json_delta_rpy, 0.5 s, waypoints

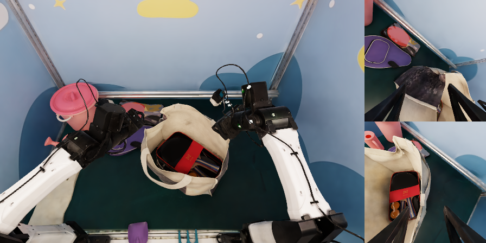R 328 -201 325, 55 39 -74, 66 -74 11, 66. L 346 112 311, 81 -24 -53, 20 -75 64, 81. Camera -120 -51 879, 63 -2 -77, -2 -100 1

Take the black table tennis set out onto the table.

{"right": {"position": {"x": -37.8, "y": 37.7, "z": 29.4}, "rotation": {"roll": -6.3, "pitch": 2.7, "yaw": 3.2}, "grip": 0.88}, "left": {"position": {"x": -7.2, "y": -16.3, "z": 15.6}, "rotation": {"roll": 12.3, "pitch": -1.6, "yaw": -14.8}, "grip": 0.76}}
